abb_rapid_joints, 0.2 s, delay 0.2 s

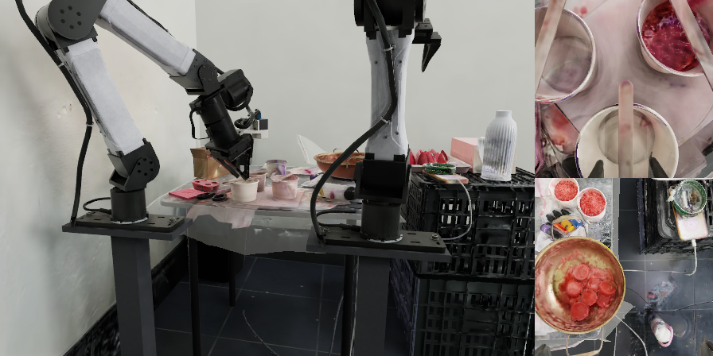R joints -13 77 99 -85 -5 -12, 270 -275 305, 46 -1 -89, 2 -100 2, 92. L joints -38 67 36 -33 1 2, 209 67 67, 34 -28 -90, -63 -77 0, 26. Camera -653 -174 248, 96 20 -21, 20 -98 0
T_ROB_R: MoveAbsJ [-12.6,76.8,98.5,-85.0,-4.8,-12.2], vmax, fine, tool0;
T_ROB_R: g_MoveTo 91.8;
T_ROB_L: MoveAbsJ [-37.7,67.1,36.1,-33.0,1.0,1.5], vmax, fine, tool0;
T_ROB_L: g_MoveTo 26.0;

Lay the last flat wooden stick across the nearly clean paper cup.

T_ROB_L: MoveAbsJ [-29.7,57.3,46.6,-48.5,4.0,6.4], vmax, fine, tool0;
T_ROB_L: g_MoveTo 25.7;
